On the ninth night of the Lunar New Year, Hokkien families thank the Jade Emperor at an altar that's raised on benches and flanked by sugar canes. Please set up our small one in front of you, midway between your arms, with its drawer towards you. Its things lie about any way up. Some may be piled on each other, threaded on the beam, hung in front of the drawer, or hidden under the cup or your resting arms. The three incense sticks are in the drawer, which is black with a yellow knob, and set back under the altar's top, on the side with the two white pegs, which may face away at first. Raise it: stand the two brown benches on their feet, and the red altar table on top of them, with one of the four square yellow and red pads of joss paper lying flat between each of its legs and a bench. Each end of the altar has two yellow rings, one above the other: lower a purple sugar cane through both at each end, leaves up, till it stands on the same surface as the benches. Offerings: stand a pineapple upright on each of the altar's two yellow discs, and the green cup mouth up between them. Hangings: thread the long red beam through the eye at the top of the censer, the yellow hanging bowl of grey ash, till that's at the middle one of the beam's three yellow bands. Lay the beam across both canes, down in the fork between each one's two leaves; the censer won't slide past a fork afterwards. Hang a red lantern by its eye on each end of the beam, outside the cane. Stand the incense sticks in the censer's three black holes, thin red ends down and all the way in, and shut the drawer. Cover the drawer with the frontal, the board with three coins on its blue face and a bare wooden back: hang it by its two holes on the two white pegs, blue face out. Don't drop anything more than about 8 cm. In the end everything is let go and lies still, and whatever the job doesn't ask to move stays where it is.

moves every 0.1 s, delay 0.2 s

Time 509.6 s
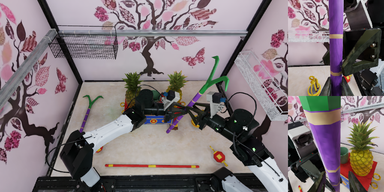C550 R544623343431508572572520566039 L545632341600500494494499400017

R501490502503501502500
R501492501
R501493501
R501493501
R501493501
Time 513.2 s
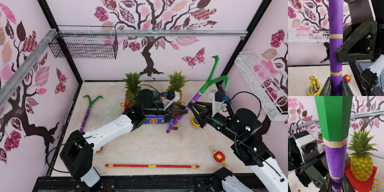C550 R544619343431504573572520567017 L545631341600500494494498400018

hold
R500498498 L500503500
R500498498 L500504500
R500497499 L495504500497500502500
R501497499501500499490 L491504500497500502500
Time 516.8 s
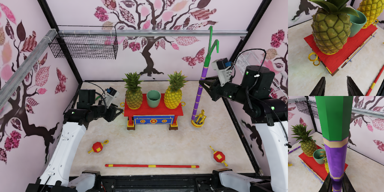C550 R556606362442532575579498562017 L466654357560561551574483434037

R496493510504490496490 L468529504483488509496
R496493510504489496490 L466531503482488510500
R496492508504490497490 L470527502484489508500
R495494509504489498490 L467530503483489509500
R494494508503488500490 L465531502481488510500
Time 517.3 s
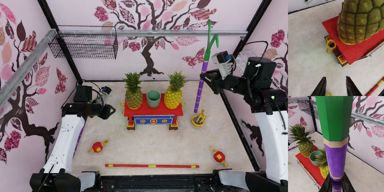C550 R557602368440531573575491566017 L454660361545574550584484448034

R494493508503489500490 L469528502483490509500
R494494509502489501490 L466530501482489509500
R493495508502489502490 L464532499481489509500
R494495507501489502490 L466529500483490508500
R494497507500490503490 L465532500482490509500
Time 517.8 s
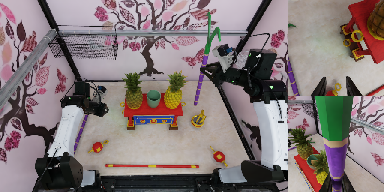C550 R558598374434528569569488571017 L441668365528586542592488464034

R494496506500490503490 L464533498481490509500
R494498504500491503490 L465530498482491509500
R494500503498491504490 L463532497481491509500
R495501503497491505490 L462533496481491509500
R495501504497491505490 L463532495481492509500
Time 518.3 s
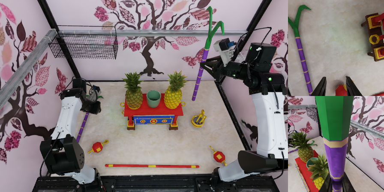C550 R557596378429525566565490575017 L428676369514594531597494476034

R495503504495492505490 L462535494481492509500
R495503503495492506490 L462535493481493508500
R495504501494493506490 L465533492482493508500
R496504501494493506490 L464535493483493508500
R496503501495493505490 L465536493483494508500
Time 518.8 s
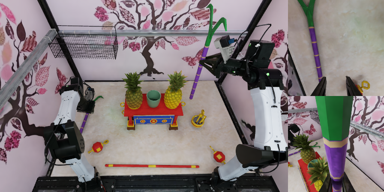C550 R558595381425523561562495578017 L414685373501598518599502486034

R496503501495494505490 L466535494484494507500
R496504500495494504490 L467536497487495507500
R496504499495494504490 L470535499490495507500
R496504499496494504490 L473532500492496506500
R496505498496495503490 L481524499494497504500
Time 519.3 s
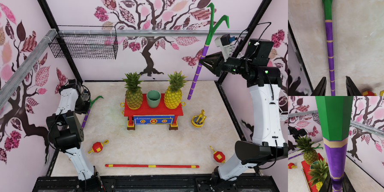C550 R557595383422522559560499580017 L401696375491599507599510492034

R496505498496495503490 L488524494494498502500
R496505499496495503490 L494524489493498501500
R497505499497496502490 L497528486492498499500
R497505499497496502490 L499532482490498498500
R497505498497496502490 L500532480489498498500
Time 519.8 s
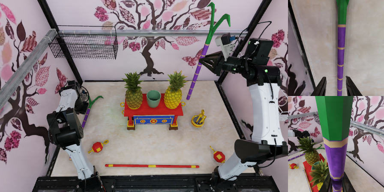C550 R557595383421521557559502581017 L397700378486599508599515493034

R497505498497496502490 L500531480489499498500
R497505498497496502490 L501527481490499498500
R496502498499496501490 L504522483491499497500
R495500497501496501490 L507518484492498497500
R495500497501497501490 L507517484492498497500
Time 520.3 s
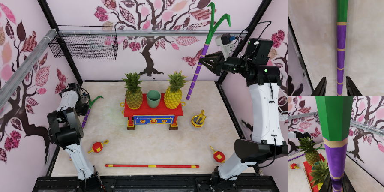C550 R557595383420521557558502581017 L396704378486599507599514493034

R496501497501497500490 L507517483492498497500
R496501497501497500490 L506517483492498497500
R496500497501497500490 L505516483492498497500
R496500497501497500490 L505515484492498497500
R496500497501497500490 L505515484492498497500
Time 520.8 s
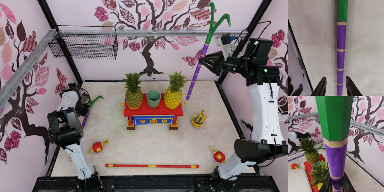C550 R557595383420521556558502581017 L396704377486599507599514493034

R496500497501497500490 L506515484492498497500
R496500497501497500490 L506515484492498497500
R496500497501497500490 L506515484492498497500
R497500497 L505515484492498497500
R498501498 L505515484492498497500
R498501499 L505514485492498497500
L506514485493498497500
L505514485493498497500
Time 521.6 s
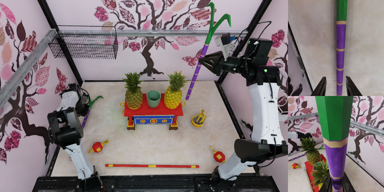C550 R557594383419521555557502582017 L397704377486599506599514493034

L505514486493499497500
L505512487493499497500
L505511488493499497500
L504511488493499498500
L504511488494499498500
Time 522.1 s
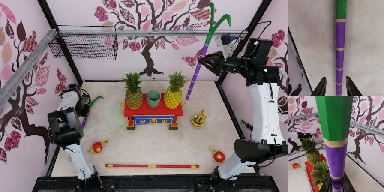C550 R557595383419521555557502582017 L397705376487599505599514493034

L504511488494499498500
R499498499 L504511488494499498500
R499498499 L504511488494499498500
R500499499 L504511489494499498500
R500499499 L504512488494499497500
R500499499 L504511488494499497500
L504511488494499497500
L505515485492498497500
L506518481490498497500
L507520479488498496500
L508520479489498496500
L507518481490498496500
L506515483491498497500
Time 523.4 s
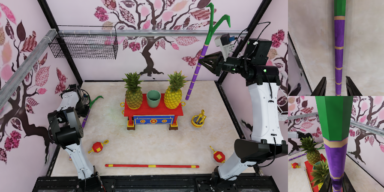C550 R556595383419521555556502583017 L397706375488599503599513493034

L503509490495498498500
L501504495498499499500
L502504495
L502504495497499499500
L502505493497499499500
L502505493496499499500
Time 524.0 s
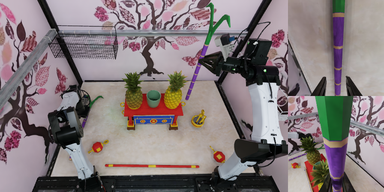C550 R556595383419521555556502583017 L397707375488599502599512493034

L502505493497499499500
L503505493496499499500
L503505493496499498500
L503505492496499498500
L502505492496499498500
L503505493496499499500
L503505493496499499500
L503505492496499499500
L502505492496499498500
L502505492496499498500
L502505492496499498500
L503505493496499499500
L503505493496499499500
L503505492496499499500
L503506490495498498500
L504508487494498497500
L504508487493498497500
L505508487493498497500
L504508487494498497500
L503506492496499498500
L502504495497499499500
L501504495
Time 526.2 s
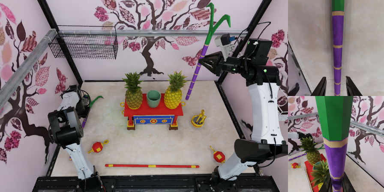C550 R556595383419521555556502583017 L397707374488599502599512493034

L501504495
L501504495
L502504495
L502504495
L502504495
L502504495
L502504495
L502504495
L501504496
L501504497
L501503498
L500501499
hold
R499501500 L500503499
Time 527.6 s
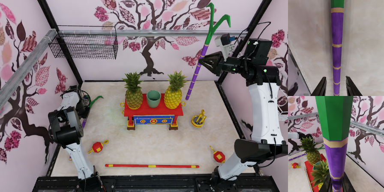C550 R556595383419521555556502583017 L398707374489599500599511494034

R498502500 L500505500
R498505500 L499508500
R497508499 L499512499
R495509500501499500490 L499515499
R495508500 L499518499
R496504502 L499516497
R496504501 L499515497
